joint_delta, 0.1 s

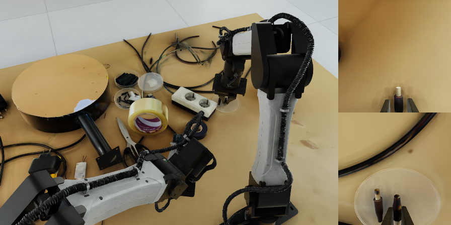R joints -25 120 82 -46 2 18, 369 -485 19, 8 -8 -99, -68 -73 0, 9. L joints -75 134 98 -30 -20 -36, 193 -187 17, 42 -28 -86, -57 -82 -1, 20. Camera -115 3 691, 58 -32 -75, -48 -88 1

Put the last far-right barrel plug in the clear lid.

R500500500500500500497 L495465479484498495501
